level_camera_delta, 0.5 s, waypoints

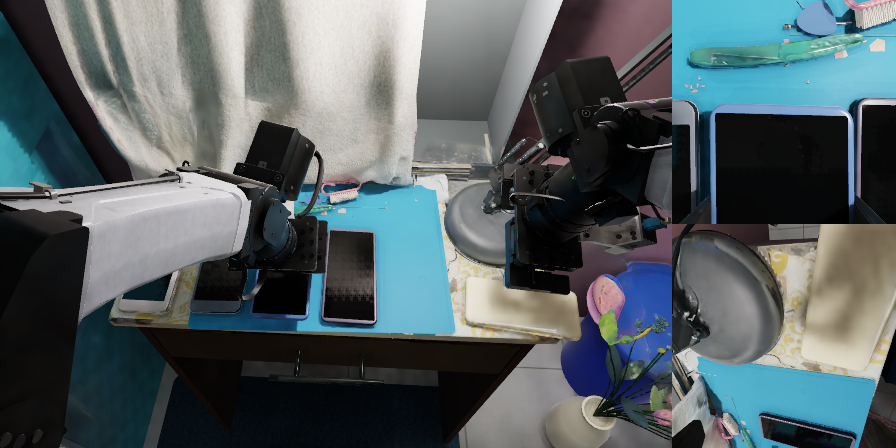R 203 466 309, -8 95 29, -10 28 -95, 94. L -72 540 343, 6 91 40, 100 -4 -6, 74. Camera 581, -1 81 59, 100 1 0

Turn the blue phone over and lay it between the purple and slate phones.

R526534466468506474501 L498496509503499504489
